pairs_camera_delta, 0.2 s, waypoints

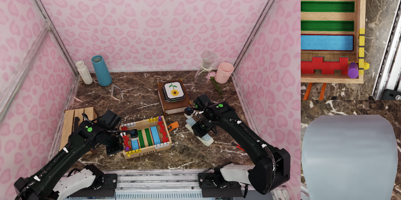R 239 158 847, -7 49 87, 78 -51 36, 36. L -132 212 788, 34 45 82, 23 81 -54, 32. Camera 940, -2 -55 -83

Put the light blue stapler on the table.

R: position x=+35 y=-8 z=+6 rotation rx=+3.2 ry=+4.5 rz=+8.4 grip=-36 | L: position x=+0 y=+0 z=-1 rotation rx=+0.2 ry=+0.4 rz=+0.2 grip=-1
